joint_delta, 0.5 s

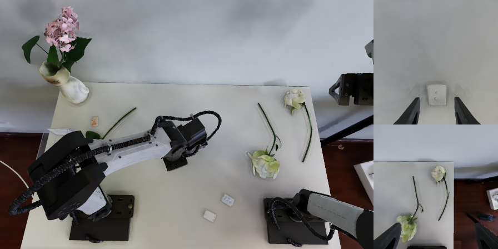R joints -13 76 97 -84 -6 -12, 272 -356 311, 46 0 -89, 0 -100 1, 94. L joints -55 98 54 -47 -2 13, 162 90 22, 3 2 -100, -93 -38 -3, 45. Camera -1 48 786, 35 0 -94, 2 -100 1

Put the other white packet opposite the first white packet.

L380472575389507528501
